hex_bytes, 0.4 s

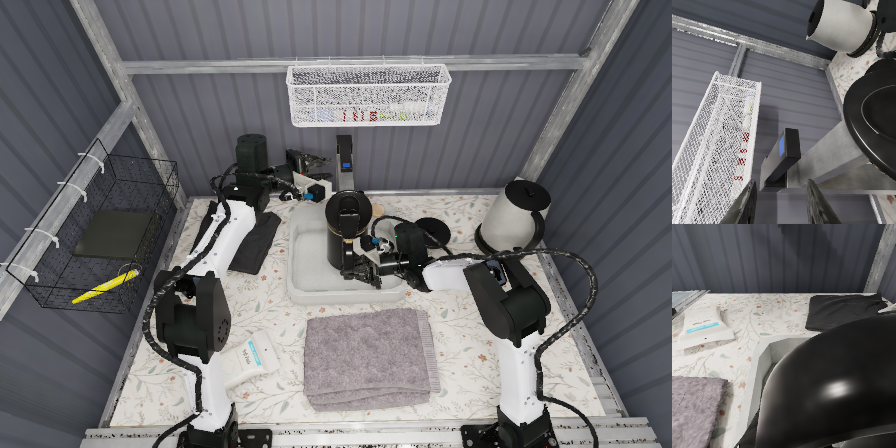R 17 781 501, -98 19 -2, -2 0 100, 19. L -23 546 627, 89 15 44, -1 96 -29, 36. Camera 888, -1 77 64, 100 1 0

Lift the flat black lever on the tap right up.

8047FE7FF800800800FFF8017FC8057E58017FA9DB
